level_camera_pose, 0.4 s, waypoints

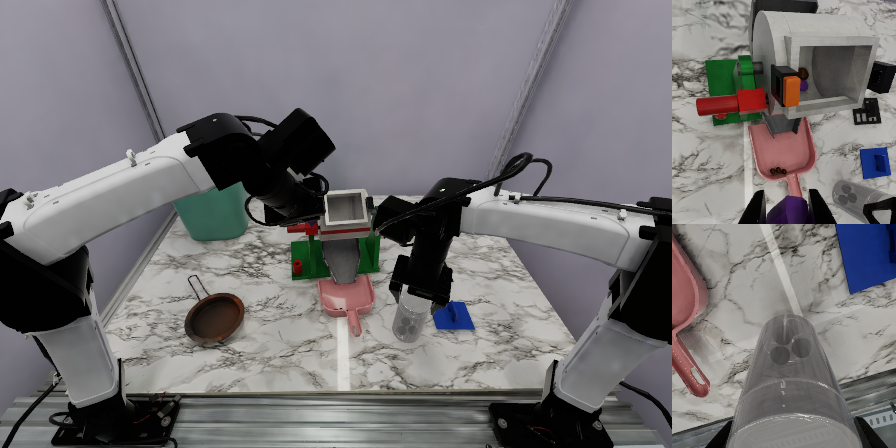R 167 494 349, 0 100 -1, 93 0 -37, 62. L -47 343 442, 25 77 58, 96 -29 -3, 23. Camera 636, 1 64 77, 100 -1 0
R542623337500600499593500463062 L488586361525577558596471497023

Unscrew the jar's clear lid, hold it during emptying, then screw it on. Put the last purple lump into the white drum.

R542623337500600500593500463052 L507589379527571565596472492000
